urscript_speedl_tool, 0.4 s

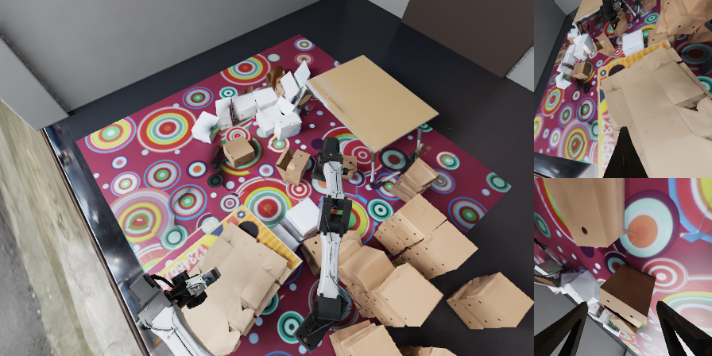R 244 1084 707, -3 88 47, -27 45 -85, 90. L -190 891 181, 43 65 63, 54 37 -75, 0. Camera 1260, 0 86 51, 100 0 0

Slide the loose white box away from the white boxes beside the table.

speedl(in_tool([-0.023, 0.009, -0.001, 0.02, 0.01, -0.67]), a=5) # right
rq_move(6) # right
speedl(in_tool([0.000, 0.000, 0.000, 0.00, 0.00, 0.00]), a=5) # left
rq_move(255) # left
